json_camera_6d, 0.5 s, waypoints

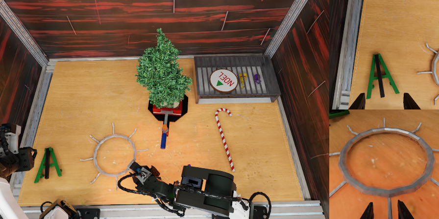R -121 247 893, -72 -28 64, 59 -72 36, 30. L -458 145 739, -8 -12 99, 99 -9 6, 42. Camera 924, -2 -46 -89
{"right": {"position": [-0.121, 0.247, 0.893], "rotation": [-0.359, -0.638, -0.681, 0.594, -0.719, 0.361], "gripper": 0.030}, "left": {"position": [-0.458, 0.145, 0.739], "rotation": [-0.086, -0.988, -0.125, 0.993, -0.095, 0.065], "gripper": 0.042}}

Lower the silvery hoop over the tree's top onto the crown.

{"right": {"position": [-0.120, 0.246, 0.894], "rotation": [-0.358, -0.634, -0.686, 0.586, -0.724, 0.364], "gripper": 0.030}, "left": {"position": [-0.452, 0.143, 0.740], "rotation": [-0.087, -0.987, -0.132, 0.995, -0.092, 0.032], "gripper": 0.041}}
